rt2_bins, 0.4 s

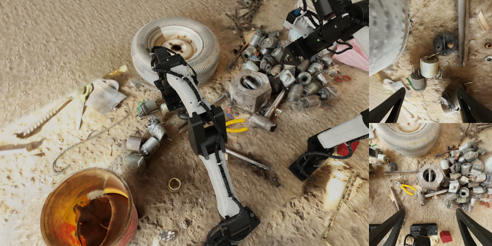R 271 -260 331, 47 -3 -88, -3 -100 2, 94. L 508 89 120, 21 -5 -98, -96 17 -22, 94. Camera 5 407 895, 42 -33 -85, -62 -79 0

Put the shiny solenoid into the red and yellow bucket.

0 128 128 128 128 128 128 0 129 128 128 128 129 128 0
